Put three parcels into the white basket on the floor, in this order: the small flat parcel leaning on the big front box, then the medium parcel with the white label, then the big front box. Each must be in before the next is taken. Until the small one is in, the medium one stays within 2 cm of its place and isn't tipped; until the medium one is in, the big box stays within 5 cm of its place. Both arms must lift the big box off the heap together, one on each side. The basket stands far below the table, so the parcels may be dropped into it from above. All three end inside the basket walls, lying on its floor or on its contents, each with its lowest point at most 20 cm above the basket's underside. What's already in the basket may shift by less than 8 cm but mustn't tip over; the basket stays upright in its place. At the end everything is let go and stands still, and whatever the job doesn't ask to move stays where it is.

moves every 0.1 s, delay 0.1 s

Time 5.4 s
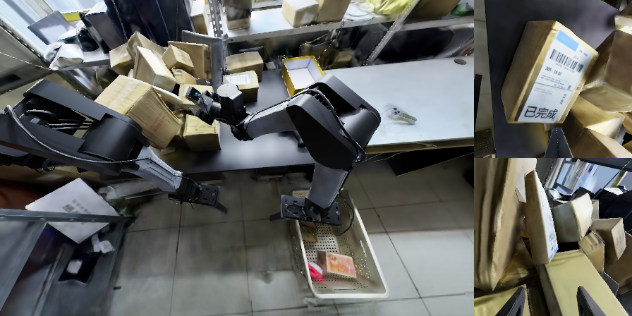C563 R447590352413503549543458580050 L370606309488587547482451585000

R495491502503500502500 L506501504502502498500
R495491502503501502500 L506501504502502498500
R495491502503500502500 L506501504502502498500
R495491502503500502500 L506501504502502498500
R495491502502500502500 L506501503501502498500
R495491502502500503500 L505501502
R495491502502500503500 L504501501
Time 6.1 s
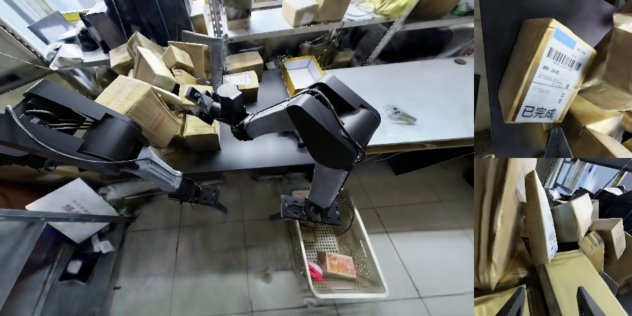C563 R447590352413503549543458580050 L371606310488587549484450585000

R495491502503500502500 L503501500
R495491502503500502500 L503501500
R495491502502500502500 L503501500
R495491502502500502500 L503501500
R495491502502500502500 L503501500
R495491502503500502500 L502500500
R495491502503500502500
R495491502502500502500
R492493503502500503500
R489494504503500503500
R479497507503500503500
R471499510504500503500
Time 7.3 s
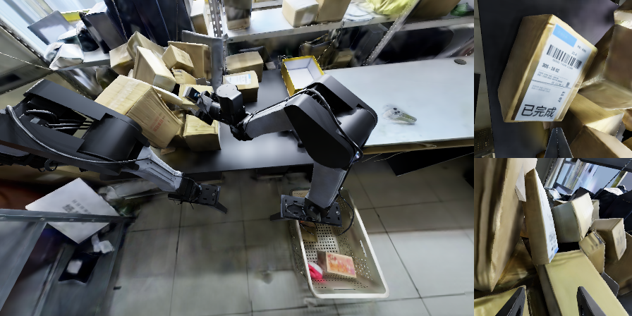C563 R446591353413503549543458580050 L371606310489587549484450585000

R466498512504500504500
R467498513505500504500
R470495514505501505500
R472493515505501506500
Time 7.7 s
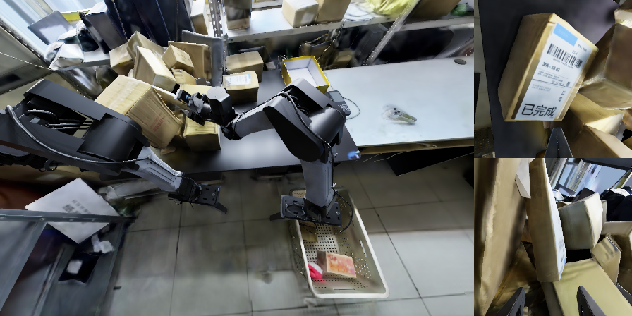C563 R436594356412502548542457580050 L372606310490587549483450585000

R476491513505501506500
R479490512505501505500
R485489508505501505500
R489489506504501504500
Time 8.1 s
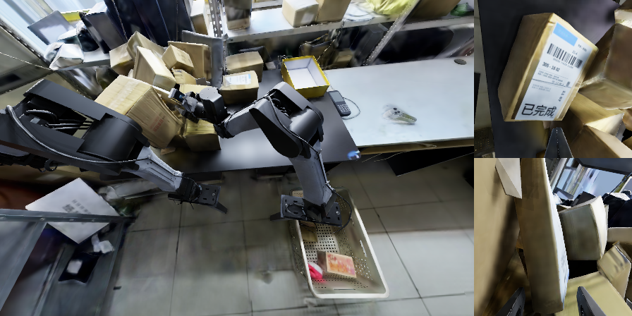C563 R430594360412498548544456579050 L372606310490587549483450585000

R492491503503501503495
R494492502503500503495
R494493502503500503495
R495494501502500502495
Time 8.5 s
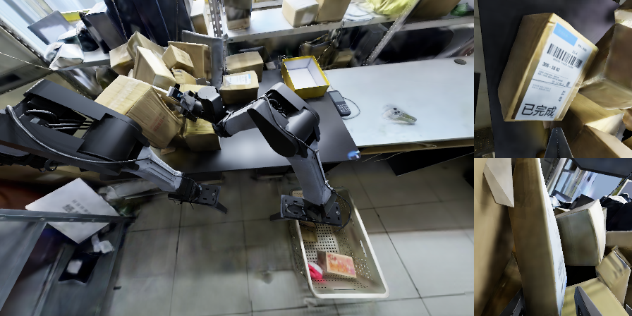C563 R429593361412496548545456578045 L372606310490587549483450585000

R495494501502500502495
R495493501502500502495
R495493501502500502495
R495493501502500502495
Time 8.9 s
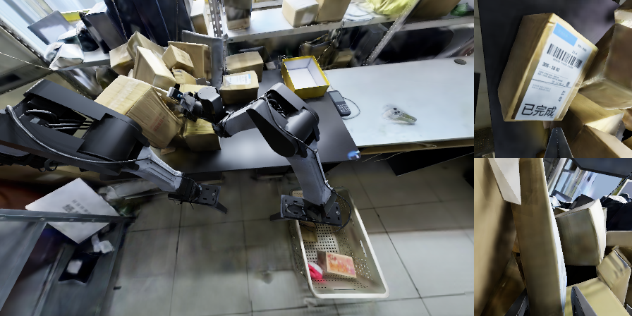C563 R428594361412496548545456578037 L371606310490587549484450585000

R495493501503500502495
R495493501503500502495
R496494501502500502495
R496495500502500502495
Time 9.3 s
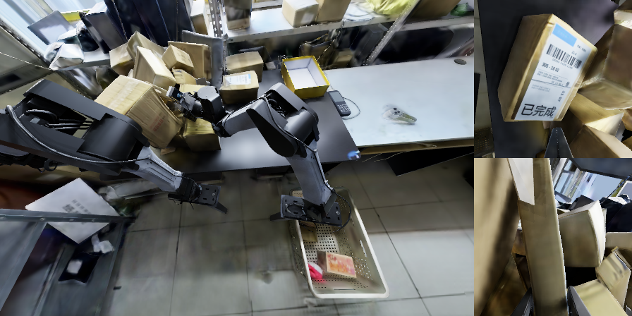C563 R428593361412495548545456578031 L371606310489587549484450585000

R497495500502500502495
R497495501502500502495
R497495500502500502495
R497495500502500502495
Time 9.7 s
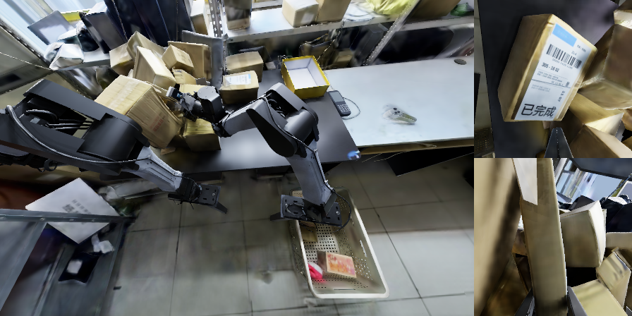C563 R428593361412495548545456578027 L371606310489587549484450585000

R497494500502500502495
R497495500502500502507
R498491501502501502500
R500488501502501503500
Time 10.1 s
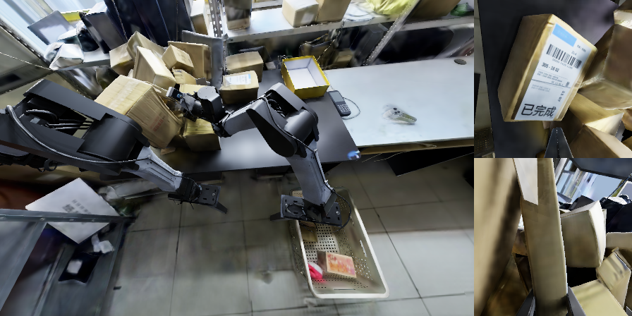C563 R428593361412495548545455578026 L371606310489587549484450585000

R506479503503502504500
R511470505504503505500
R523456508505504506500
R533444510506506507500
R544434514506508507500
R549431516507509508500
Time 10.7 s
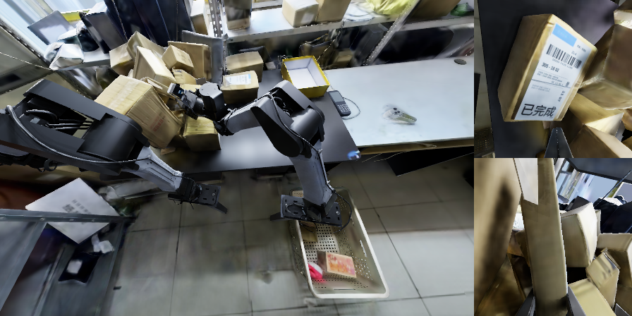C563 R432588363414494550547455576026 L371606310489587549484450585000

R547441513506508506500
R543455510504508504500
R532470506502506503500
R524478503502504502500
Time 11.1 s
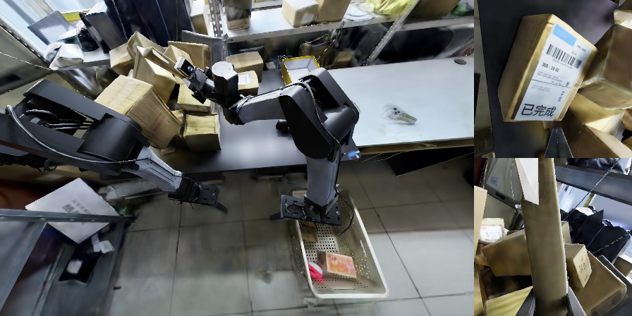C563 R446572368419487557556454569026 L371606310489587549484450585000

R516483501502503502500
R512485500502502502500
R510483500502502502500
R509481499502502503500
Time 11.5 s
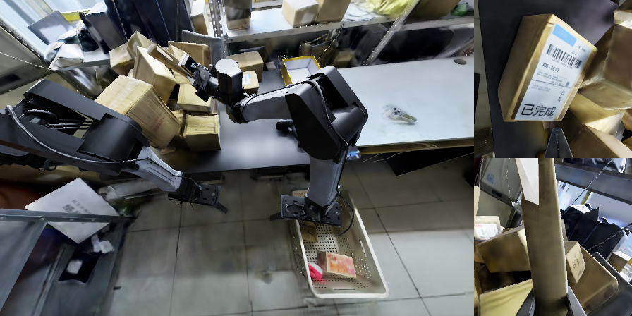C563 R448573369419488558556454569026 L371606310489587549484450585000

R509481499503502503500
R509480499503502503500
R510479499503502503500
R510479499503502503500
R509479499503502503500
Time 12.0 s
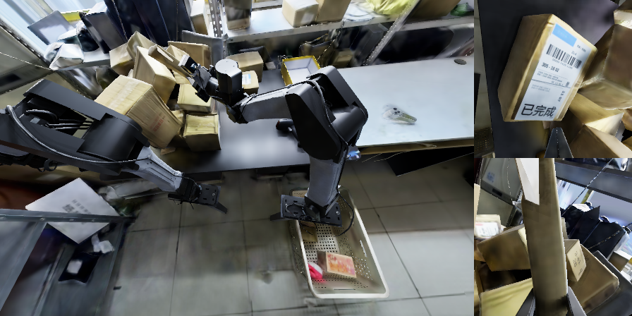C563 R448573369419489558556454569026 L371606310489587549484450585000

R509479499503502503500
R509479499503502503500
R509479499504502504500
R510478499504502504500
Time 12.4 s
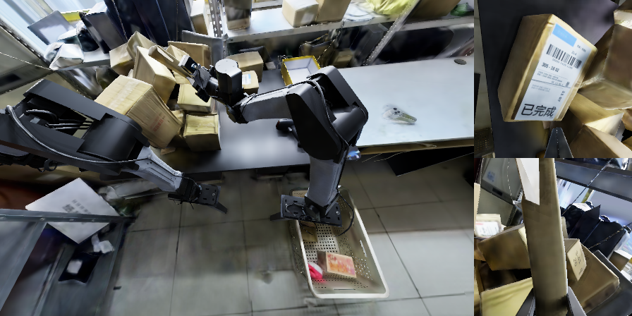C563 R448574369419489558556454570026 L371606310489587549484450585000

R500500500500500500500
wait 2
R501498500
R501497500
R501497500
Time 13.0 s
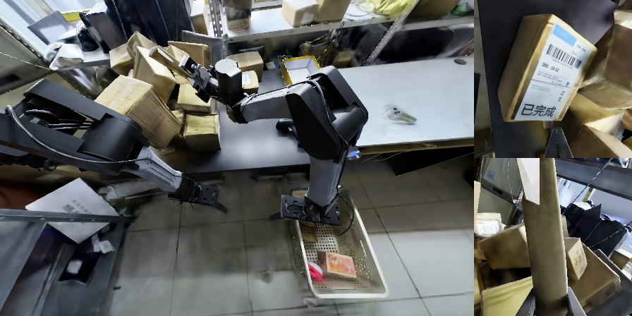C563 R448574369419490558555455570026 L371606310489587549484450585000

R505496499500500500490
R510496499499501500490
R524494498496502499490
R537490497495502498490
R558479496493505499490
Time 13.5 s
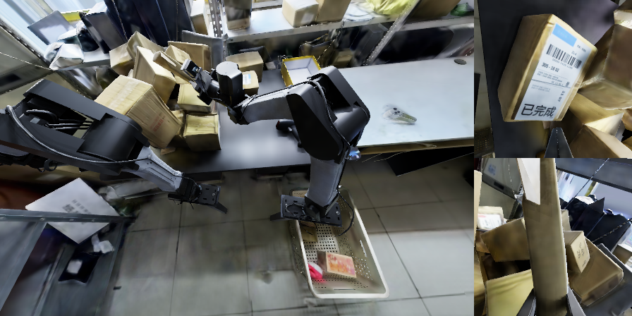C563 R450578369419496559554456571025 L371606310489587549484450585000

R570470496492506500490
R581472494489509501490
R586479494487511501490
R588490493484513501490
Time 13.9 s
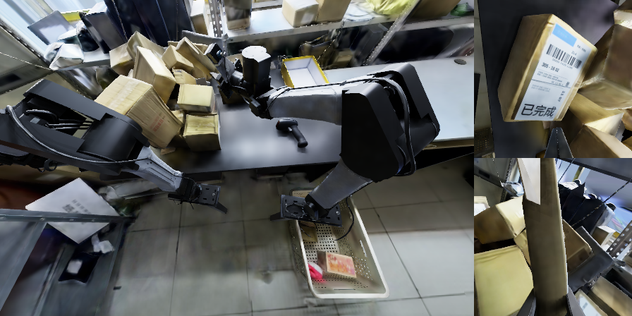C563 R477570369428503569563461567025 L371606310489587549484450585000

R588498493483514501490
R587502491483516502490
R587503489483518503490
R586504486484520505490
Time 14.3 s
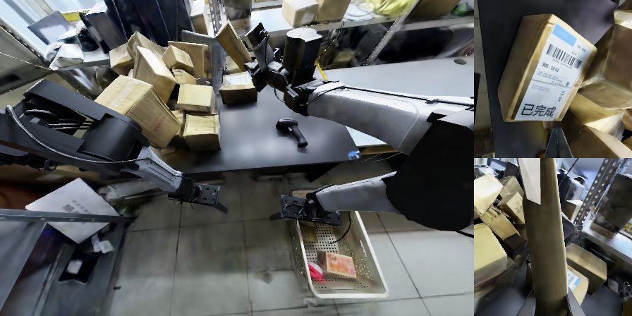C563 R504568369441512580574469559025 L371606310489587549484450585000

R586503484485521506490
R585506480486522507490
R584507479486523508490
R581508475487525508490
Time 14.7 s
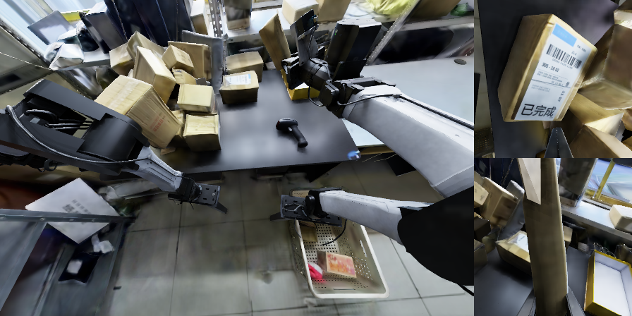C563 R533567366463520591589478541025 L371606310489587549484450585000

R579509473487526509490
R578511469488527509490
R579512466489529510490
R578513463489530510490
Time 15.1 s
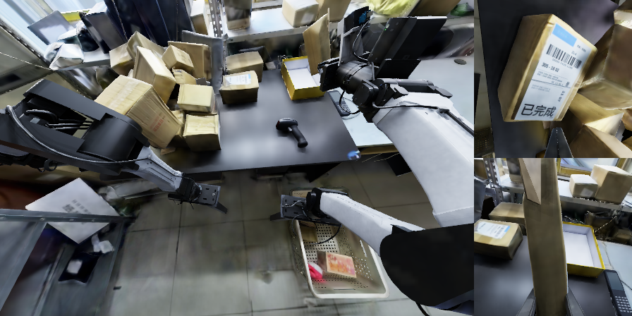C563 R561568360489529595598488515025 L371606310489587549484450585000

R575514461490531510490
R573516458490531510490
R571515456491532510490
R569515452492532510490
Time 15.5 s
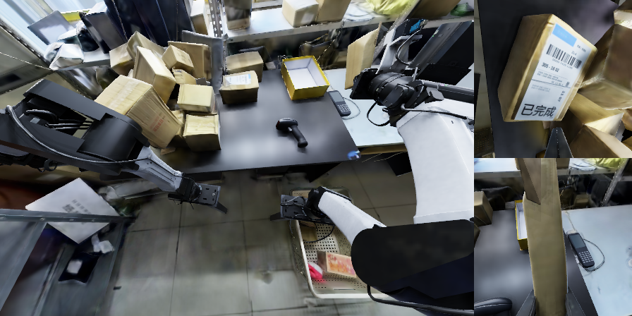C563 R587574349518541589598497481025 L371606310489587549484450585000

R566514451493532510490
R563516449493531510490
R561520449492531510490
R559524448492530511490
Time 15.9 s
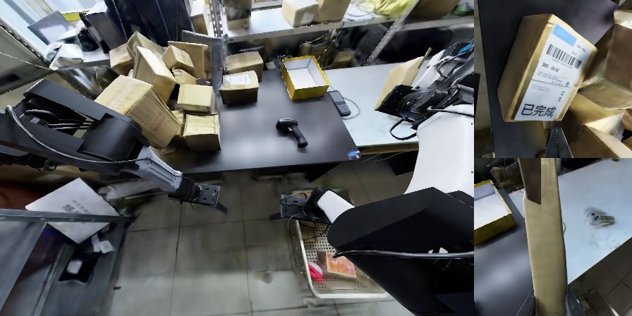C563 R609582333542554573586503448025 L371606310489587549484450585000

R557526446492530511490
R554528444493529511490
R552529443493528511490
R548532441493527511490
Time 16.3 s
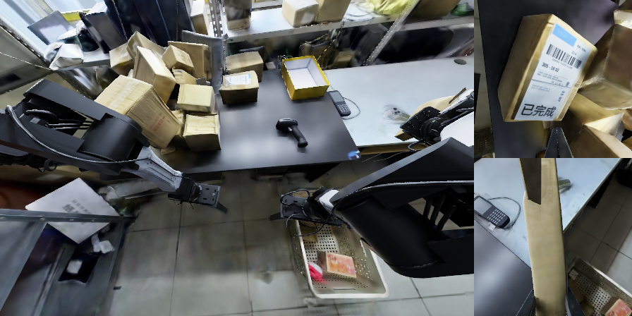C563 R628595316554568550564506423025 L371606310489587549484450585000

R546534441493526511490
R542537439494525511490
R540539439494524511490
R537542439495522511490
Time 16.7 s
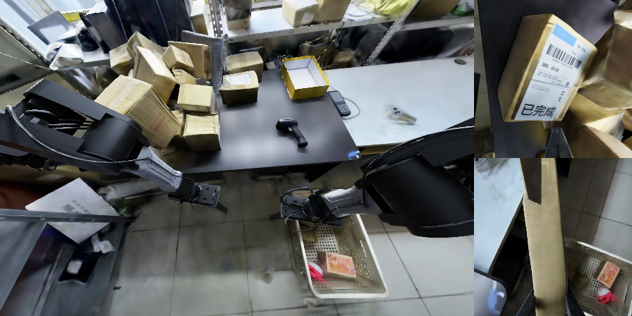C563 R642610296552581527538506408025 L371606310489587549484450585000

R537543440495520510490
R534546440496518509490
R532548441496517508490
R527552443497515508490
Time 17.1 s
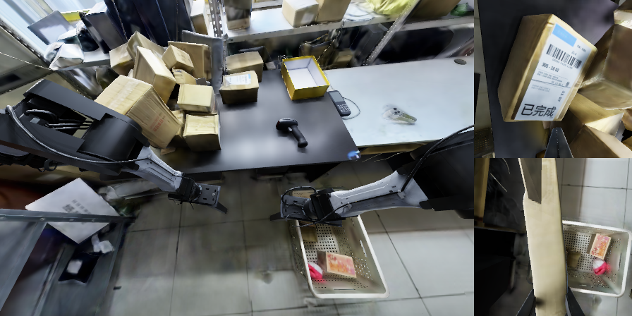C563 R651629276541590511515505401025 L371606310489587549484450585000

R525555445497513507490
R521559447498511507490
R518562448499510507490
R514565452499508506490
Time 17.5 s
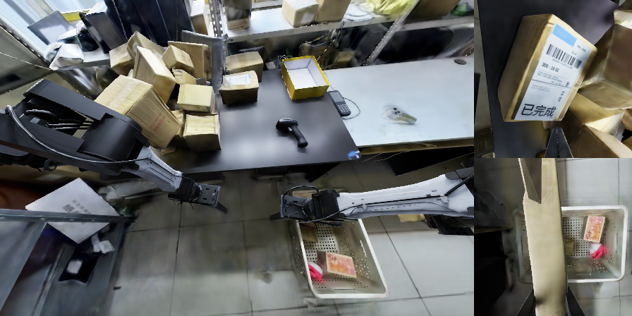C563 R657651259530595503498504400025 L371606310489587549484450585000

R512567454500506505490
R507567461500504505490
R505565465501503504490
R502558472501502503490
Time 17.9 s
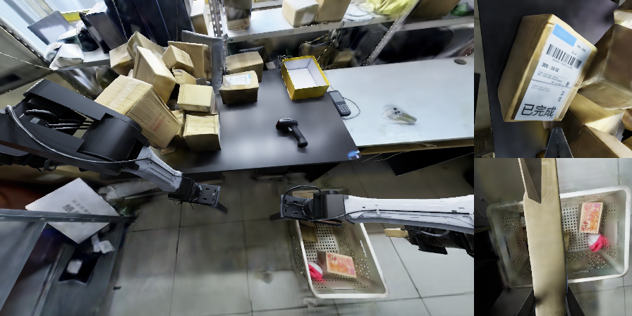C563 R658675245521598501489504401025 L371606310489587549484450585000

R500552476501501502490
R499541482502501501490
R499534487
R500523492
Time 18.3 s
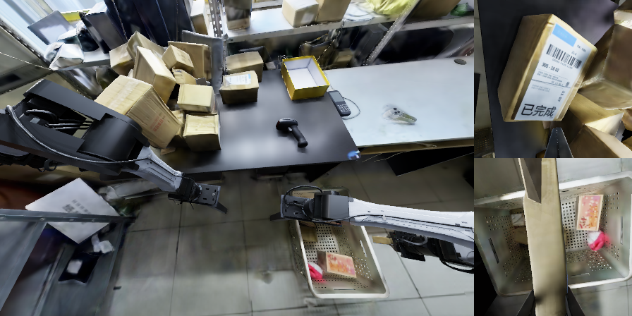C563 R657692237517599501486504401025 L371606310489587549484450585000

R500516496
R500509499
R500504500
R499503500503499501540
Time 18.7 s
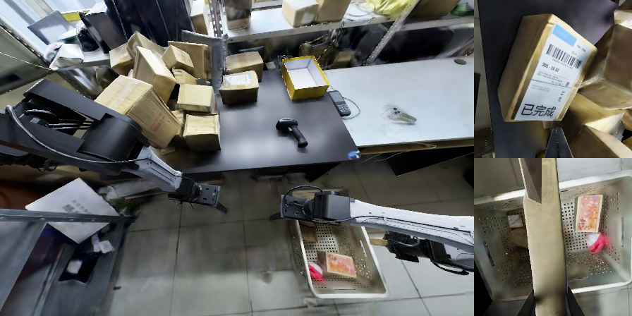C563 R657697236518598501486503401025 L371606310489587549484450585000

R498503501503500501540
R497503501503500502526
R493505502503500503500
R493505502503500503500
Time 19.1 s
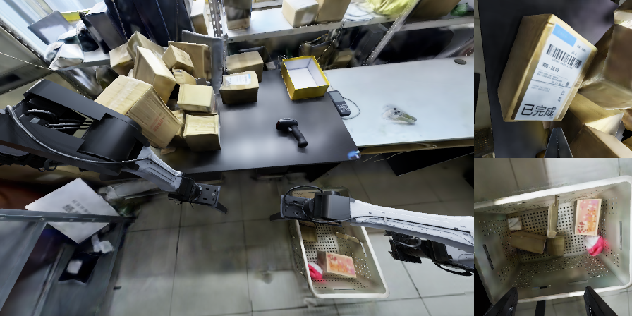C563 R659696235520598500486503401064 L371606310489587549484450585000

R492505503504500503500
R491505503504500503500
R491505503503500503500
R491505503503500503500
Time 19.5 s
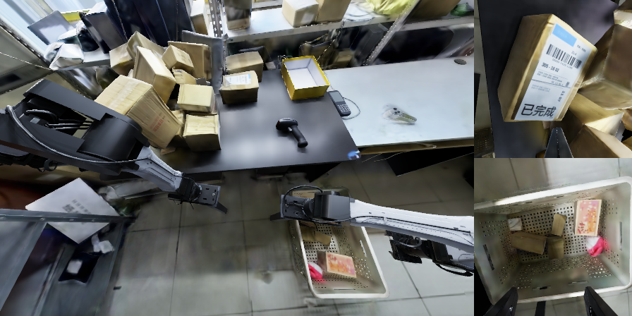C563 R659696235520598500486503401064 L371606310489587549484450585000

R491505503503500503500
R491506503503500503500
R491505503503500503500
R491506503503500503500
R491506503503500504500
R491506503503500504500
R491505503503500504500
R490506503503500504500
R490506503503500504500
R490506503503500504500
R490506503503500504500 L500503505
R490506503503500504500 L500506509
R491505503503500503500 L501515521501500499500
R493504502503500502500 L502525529501500498500
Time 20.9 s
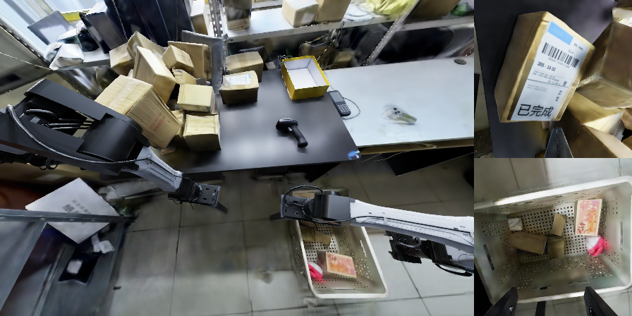C563 R659697235519598501486504401064 L371606312490586549485450585000

R496501502 L503534528501499497500
R497501502 L501536522501497498500
R498501502 L497528511501496499500
R498501502 L495520505500496501500
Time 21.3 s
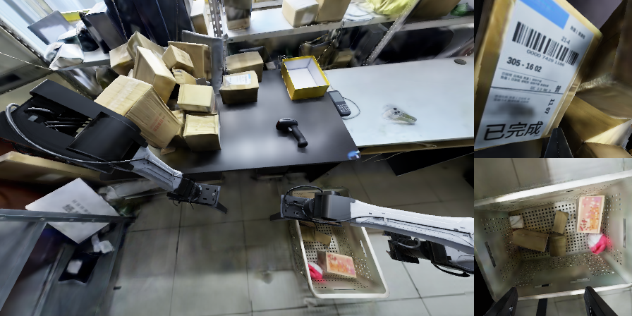C563 R658697235518598502486505401064 L374615321494586550485449585000

R498501501 L499520497497496499500
R498501501 L507526491493497495500
R498501501 L513530483489496492500
R498501501 L515531478486496491500
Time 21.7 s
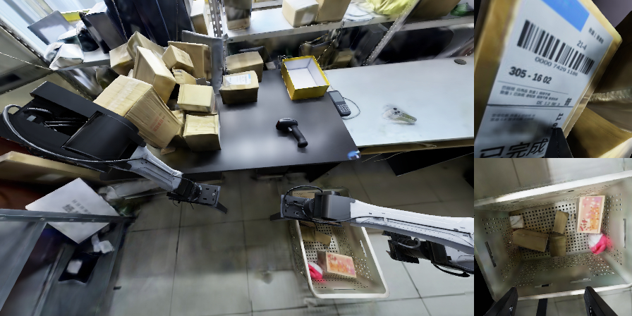C563 R658697235518598503486505401064 L374619322494587550483450585000

R498501501 L515528472485495492500
R498501501 L515528464483495491500
R498501501 L516527458484495491500
R498501501 L516526453484496492500
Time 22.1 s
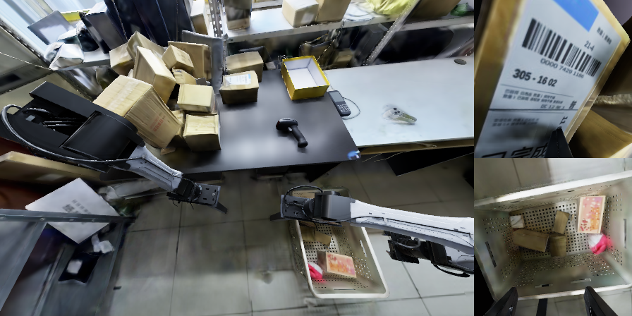C563 R658697235518598503486506401064 L374620321494587550483450585000

L516526449484496492500
L518526448484497492500
R498501501 L519525449484498492500
L520525449484498492500
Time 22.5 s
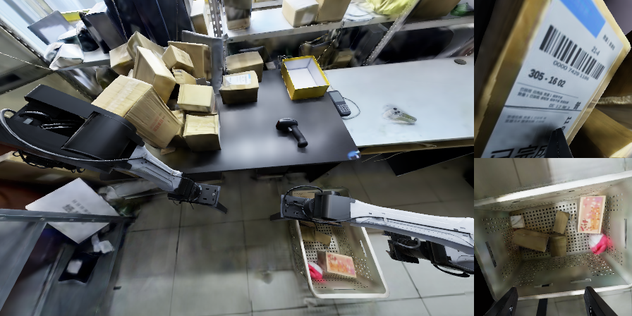C563 R658697235518598503486506401064 L372620315493586550482450584000

R498501501 L520524450485498492500
L521524451485499492500
L521523454486499492500
L521523457486499492500
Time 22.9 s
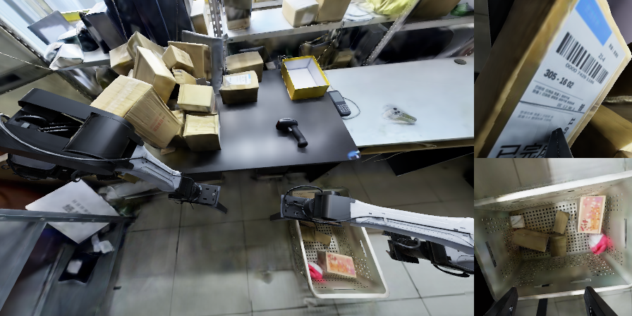C563 R658697235518598503486506401064 L372620306491586550482450585000

L521523462486499491500
L521523466486499491500
L521523471486499490500
L521522473486499490500
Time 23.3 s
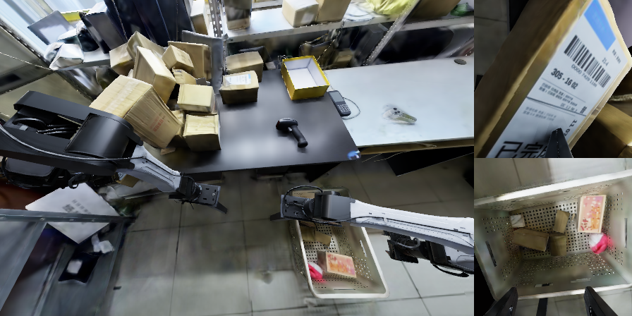C563 R657697236518598503486506401064 L372620303490586549484449585000

L516514484492499493500
L511505494498500495500
L510495497500500497500
L508485501502500498500
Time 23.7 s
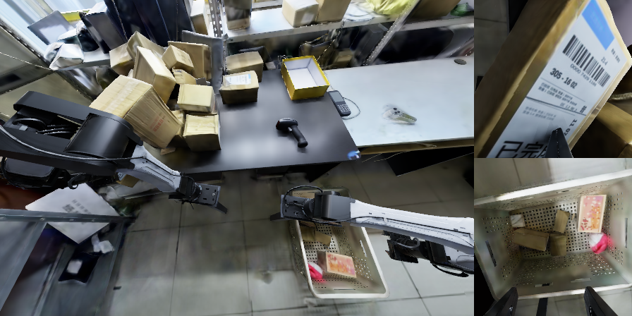C563 R657697236518598503486506401064 L372620303490586550485449585000

L504475495502501499500
L500465491503502502500
L495461477507505508540
L495464467510508511540
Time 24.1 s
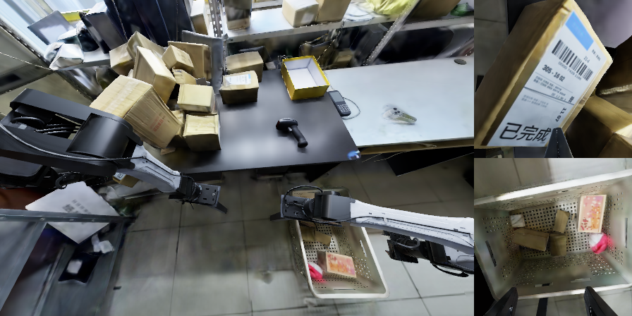C563 R657697236518598503486506401064 L370613301489585551487448584007

L501474463515511511540
L506484467519513511540
L513501478526513507540
L515510486531511505529
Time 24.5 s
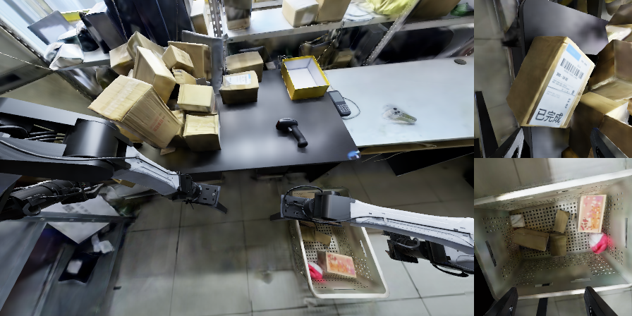C563 R657697236518598503486506401064 L367607286483577561497437578074

L514521493536506504512
L511529496539501503504
L511534499539496502500
L510535500537492501500
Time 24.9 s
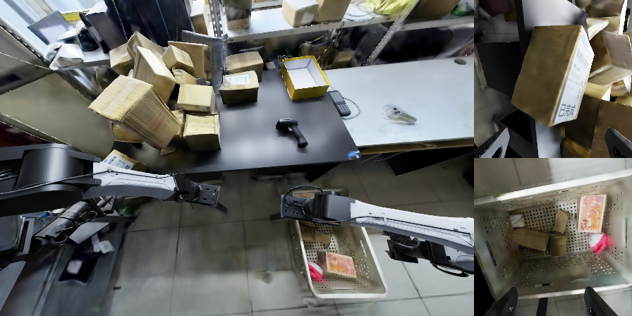C563 R657697236518598503486506401064 L370618281486553583500416554094

L509526502530489501500
L508519502524488501500
L505507502517490501500
L504502502513492499500
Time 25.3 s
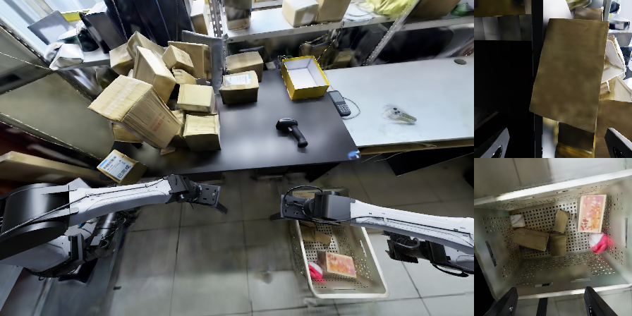C563 R657697236518598503486506401064 L373631280479528593497404528094

L504496502510494498500
L505493503508496496500
L505493503507496495500
L505493503507497494500
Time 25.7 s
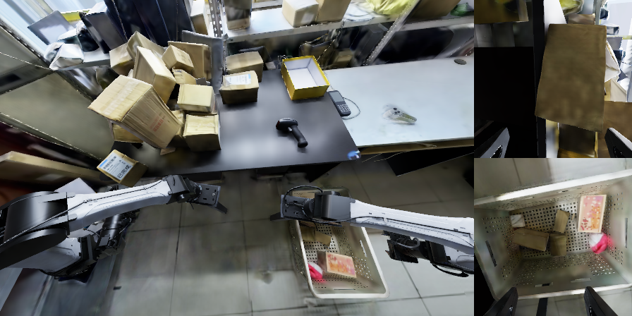C563 R657697236518598503486506401064 L372633280474523594500403524094

L506493503506497494500
L506494502506497494500
L506494502506498494500
L506494502506498494500
L506494502506498493500
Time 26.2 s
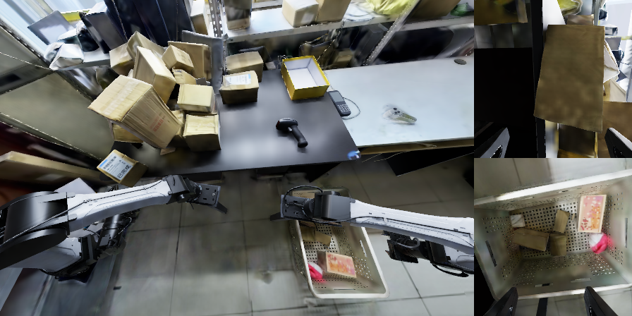C563 R657697236518598503486506401064 L372633280474523594500403524094

L506494502506497493500
L506494502506497493500
L506494502506497493500
L506494502506498493500
L504494506507498493500
L501494509507499495500
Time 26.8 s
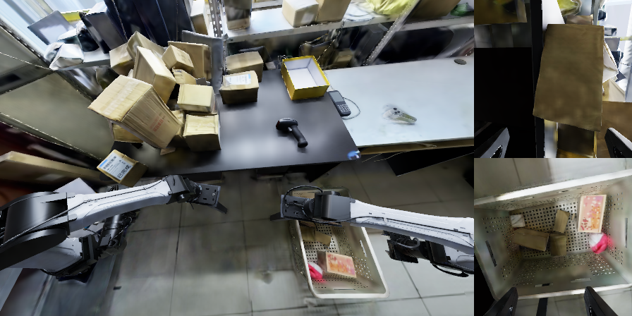C563 R657697236518598503486506401064 L373632281474522594499403523094

L496495519507500496500
L492495527508500497500
L491495533508501498500
L491496532507500497500
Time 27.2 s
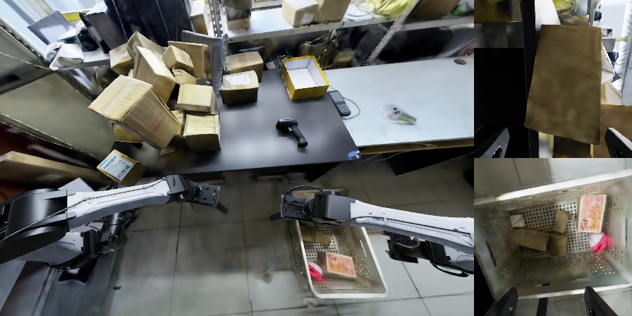C563 R657697236518598503486506401064 L371631285475518595499402518094

L493498525506498497500
L494498521505497498500
L495498514504497498500
L496497510503498499500
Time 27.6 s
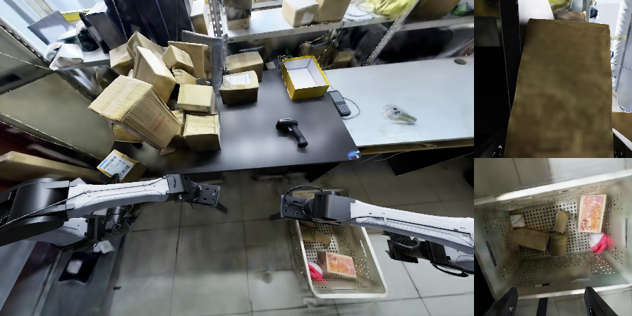C563 R657697236518598503486506401064 L369632294476514596499401514094

L497496505
L499496503
L500496502501499498460
L501496502501499498460
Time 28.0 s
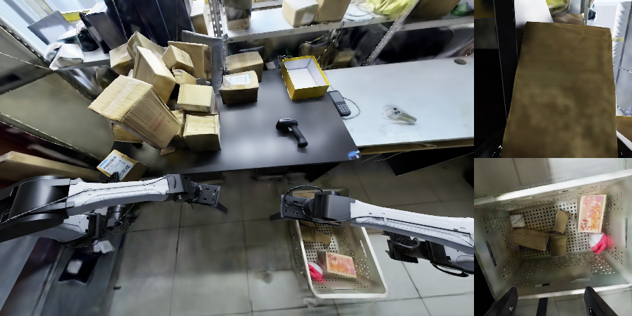C563 R657697236518598503486506401064 L368631295475512596499401512086

L501497502501499499460
L502496502501500498460
L502495502501500498460
L502495502501500498460
